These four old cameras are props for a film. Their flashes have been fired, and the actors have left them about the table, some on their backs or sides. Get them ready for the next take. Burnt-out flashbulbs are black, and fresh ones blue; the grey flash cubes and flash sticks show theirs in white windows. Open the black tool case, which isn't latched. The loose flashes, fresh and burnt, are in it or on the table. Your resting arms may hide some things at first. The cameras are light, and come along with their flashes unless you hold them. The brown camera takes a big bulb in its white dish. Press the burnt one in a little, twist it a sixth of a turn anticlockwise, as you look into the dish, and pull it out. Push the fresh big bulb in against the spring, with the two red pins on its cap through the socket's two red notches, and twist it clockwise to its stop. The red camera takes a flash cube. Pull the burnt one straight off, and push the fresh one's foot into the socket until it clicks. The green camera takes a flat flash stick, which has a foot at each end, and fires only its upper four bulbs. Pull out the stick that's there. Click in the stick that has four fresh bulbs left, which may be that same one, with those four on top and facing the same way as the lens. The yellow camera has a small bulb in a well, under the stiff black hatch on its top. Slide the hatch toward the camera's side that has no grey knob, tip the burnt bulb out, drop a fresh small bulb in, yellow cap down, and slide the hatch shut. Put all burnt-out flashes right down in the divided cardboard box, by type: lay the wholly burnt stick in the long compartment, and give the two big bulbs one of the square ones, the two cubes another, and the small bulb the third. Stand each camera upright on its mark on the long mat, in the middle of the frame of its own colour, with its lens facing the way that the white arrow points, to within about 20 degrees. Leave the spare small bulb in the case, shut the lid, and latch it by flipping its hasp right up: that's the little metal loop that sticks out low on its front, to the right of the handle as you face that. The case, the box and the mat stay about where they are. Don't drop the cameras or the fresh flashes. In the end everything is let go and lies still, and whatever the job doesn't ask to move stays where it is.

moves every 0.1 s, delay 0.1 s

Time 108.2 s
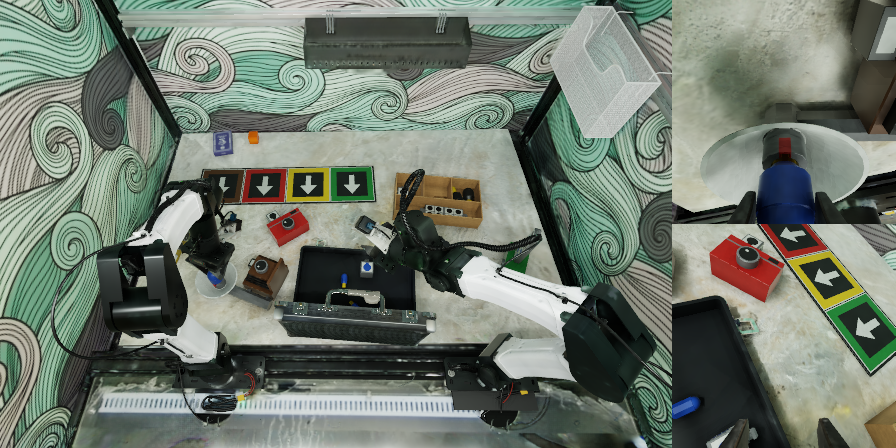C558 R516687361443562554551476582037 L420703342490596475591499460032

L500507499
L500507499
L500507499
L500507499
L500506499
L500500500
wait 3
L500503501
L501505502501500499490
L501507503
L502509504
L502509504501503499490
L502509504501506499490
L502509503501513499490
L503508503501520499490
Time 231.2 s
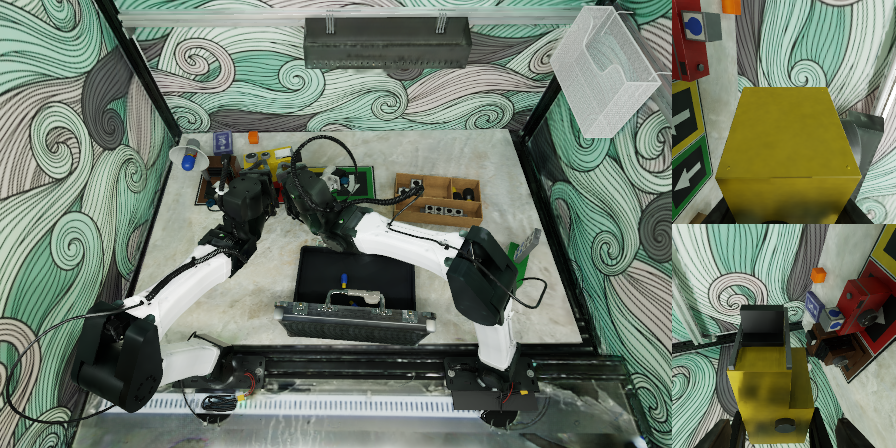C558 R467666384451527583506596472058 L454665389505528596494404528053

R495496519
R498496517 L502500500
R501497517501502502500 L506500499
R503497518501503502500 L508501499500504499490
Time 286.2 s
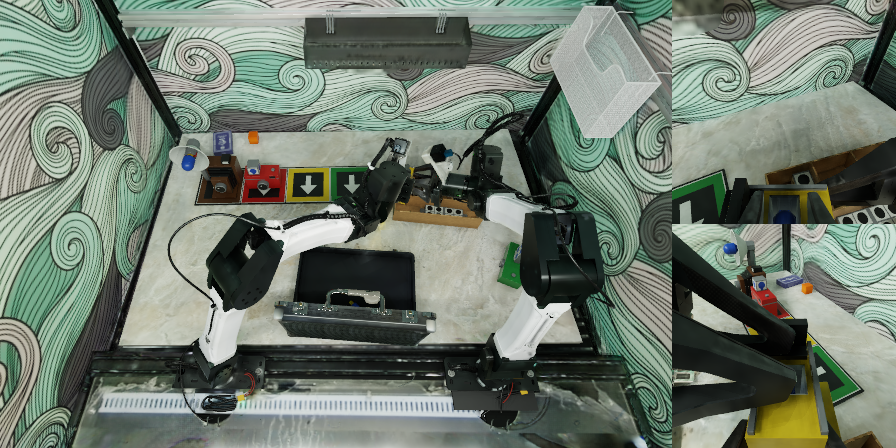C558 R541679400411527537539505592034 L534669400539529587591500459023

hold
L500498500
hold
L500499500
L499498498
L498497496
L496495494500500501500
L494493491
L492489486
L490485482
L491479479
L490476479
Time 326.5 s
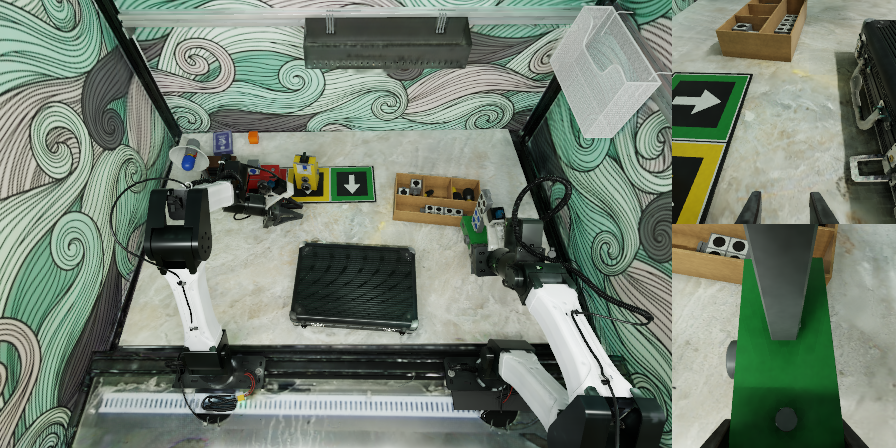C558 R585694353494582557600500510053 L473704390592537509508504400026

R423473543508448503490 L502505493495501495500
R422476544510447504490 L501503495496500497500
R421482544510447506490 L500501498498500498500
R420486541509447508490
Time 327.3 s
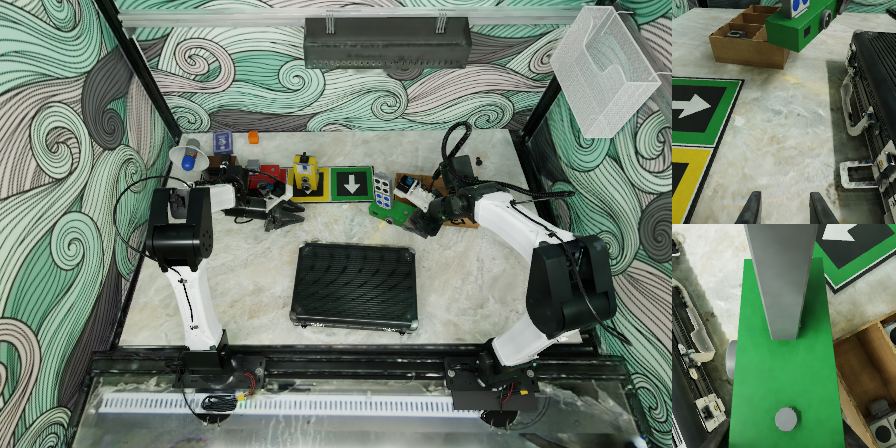C558 R541697382449583525550504587053 L473705388594532507507501400026

R419508519502455515490
R420512517502458516490
R437512509502467515490
R454509502501475514490
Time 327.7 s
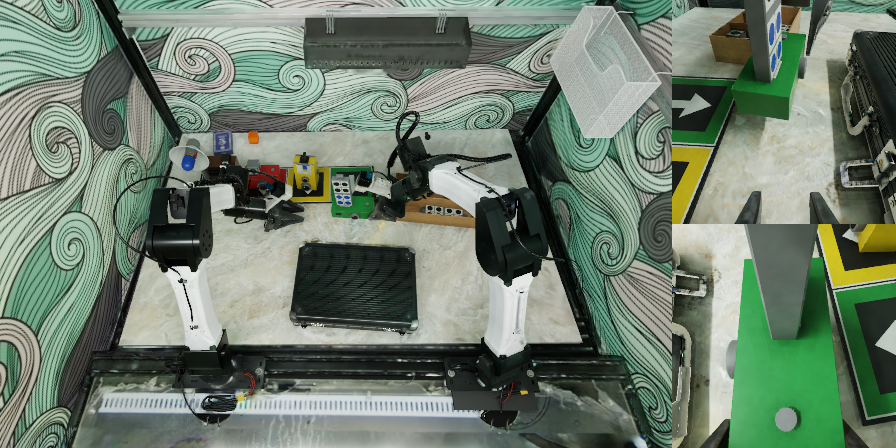C558 R516705394438579504511504599053 L473705388594532507507500400026

R474505492499484512490
R484502490498489511490
R488496490497492510490
R489493491497493510490
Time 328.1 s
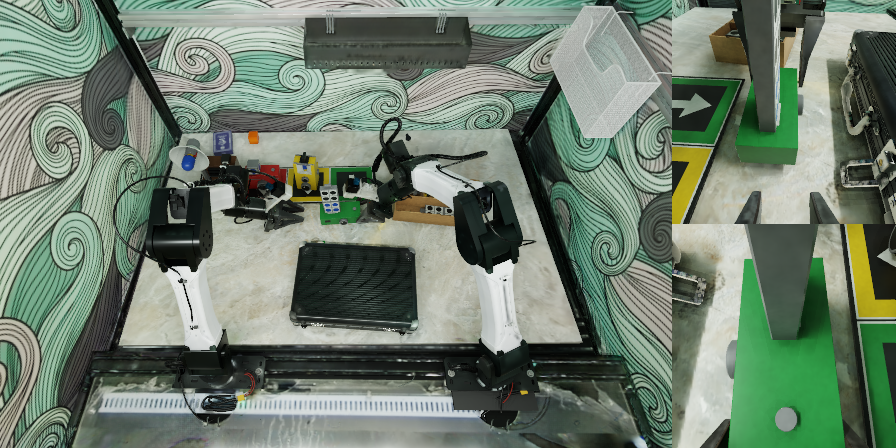C558 R510711395436577496499504600053 L473705388594532507507500400026

R489493491497494509490
R490492492497495509490
R490491492497495509490
R490491492497495509490
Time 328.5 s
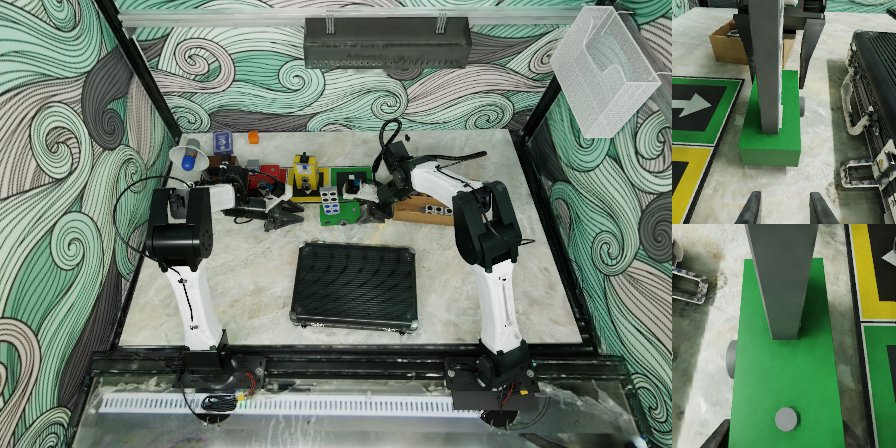C558 R509712395436577495497504600053 L473705388594532507507500400026

R490491493497496508490
R492492494497497507490
R494493496498498505490
R496494497498498504490
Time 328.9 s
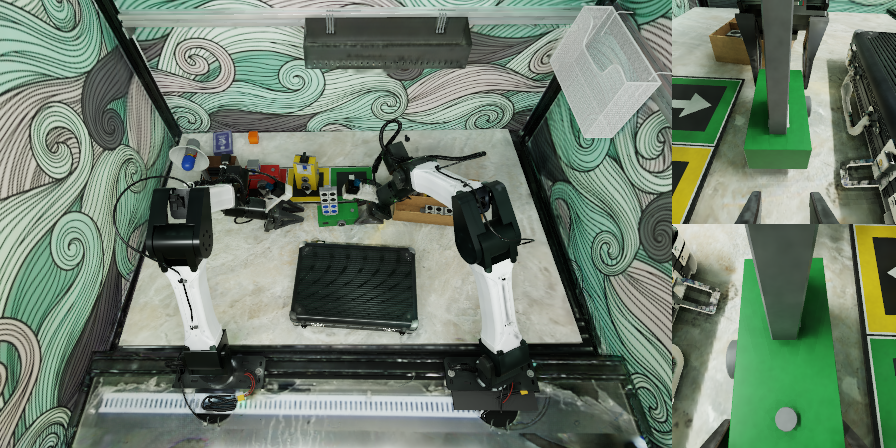C558 R508711394433574493494505600053 L473705388594532507507500400026

R497496499
R499498500
hold
hold
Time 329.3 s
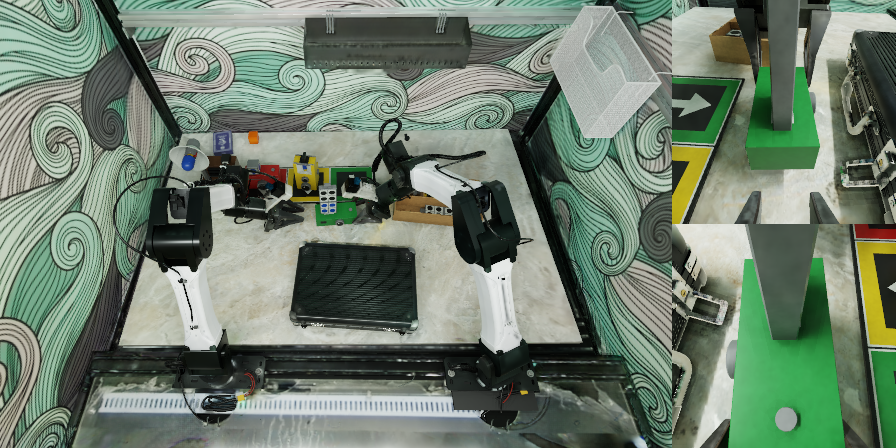C558 R506709393430571490492506600053 L473705388594532507507500400026

hold
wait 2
R501507501501501499490
R501513502502501500490
R501519501
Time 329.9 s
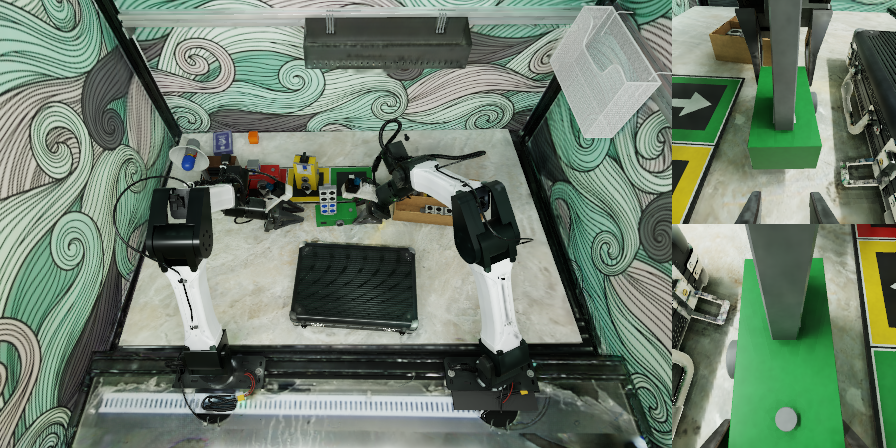C558 R506710393430571490492506599053 L473705388594533507508500400026

R503525499500501499490
R503524498
R502519499
R502514499
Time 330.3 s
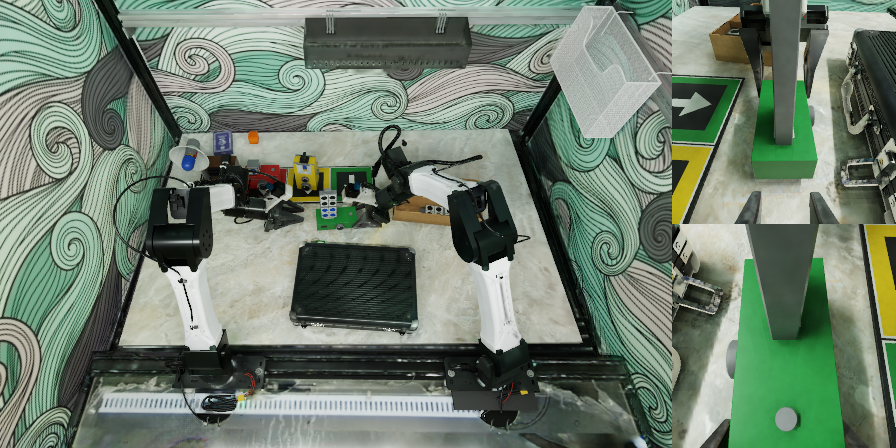C558 R506715393430571490492506600053 L473705388594533507508500400026

R502512500500501499490
R502510499
R502509499
R502507499
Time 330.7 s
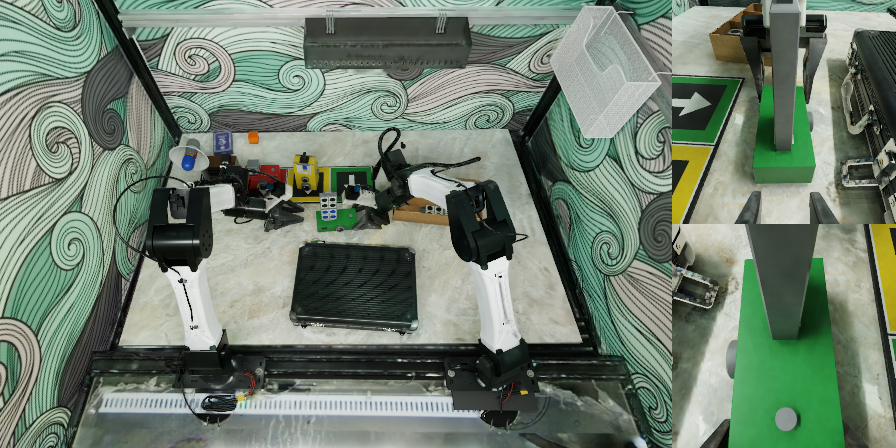C558 R506717393430571490492506600053 L473705388594533507508500400026

R502506499
R502505499
R502506499
R502505499
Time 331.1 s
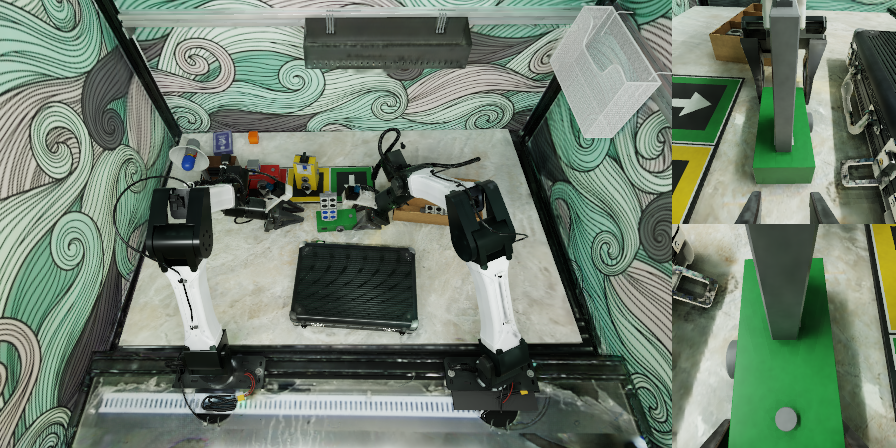C558 R506717393430571490492506600053 L473705388594533507508500400026

R502504499
R502504499
R502504498
R503504498
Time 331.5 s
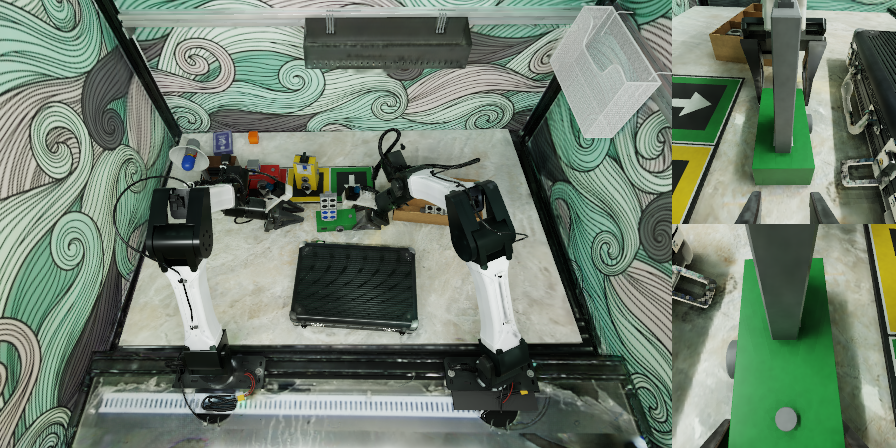C558 R506717393429570491492505600053 L473705388594533507508500400026

R503504498
R503504498
R503504498
R501502499500501498519 L501499500500500500540
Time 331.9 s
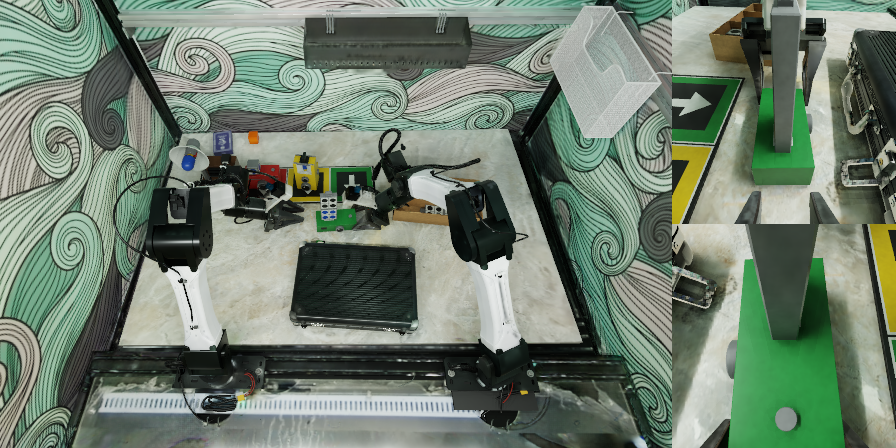C558 R506717393429570491492505600053 L473705388594533507508500400026

R500499500500500500519 L500500500500500500540
R500499500500500499514 L500500500500500500526
R499496501 L500499500500500500506
R501495500
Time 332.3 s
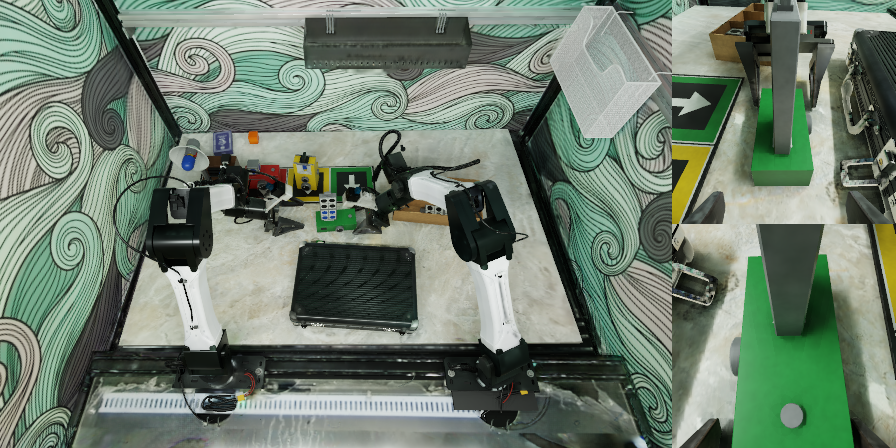C558 R506718392429570490493506600070 L473705388594533507508500400069

R504493500500499499500
R508489499 L500499501
R511485499499500499500 L500499503
R512475497498500499500 L502501503502500500500
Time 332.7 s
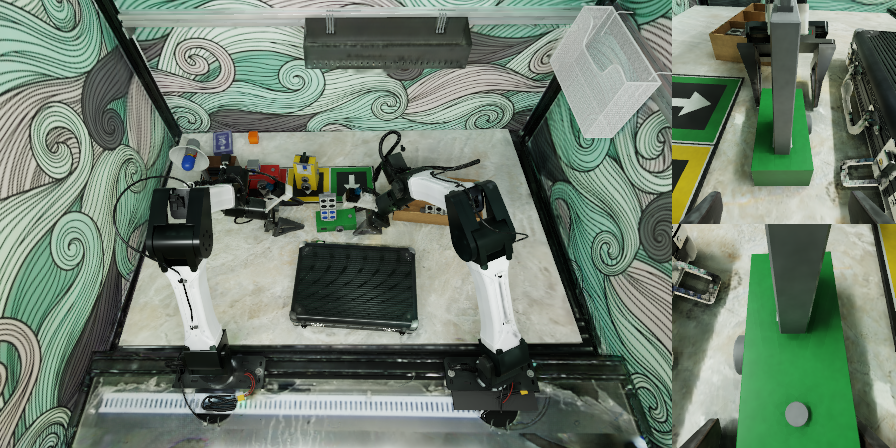C558 R507719392429570489492508599070 L473705388594533507508500400071

R513464497497500499500 L504502504
R507441503501500500500 L506504504
R500420510505500502500 L508507503
R485417510507500504500 L509509502
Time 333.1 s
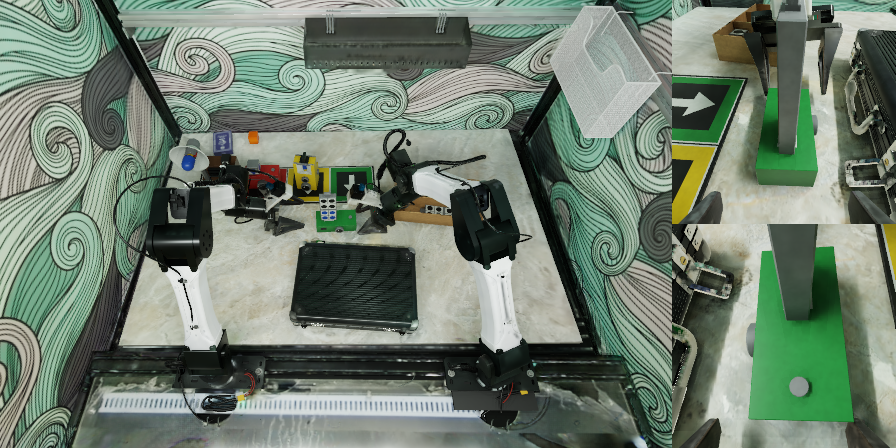C558 R510714391431571486494513599070 L473706389594532508509501400071

R475425505506501504500 L512510501
R463442498503500504500 L513509501
R451453493502499505500 L513509502501500500500
R454467493502499504500 L513509503
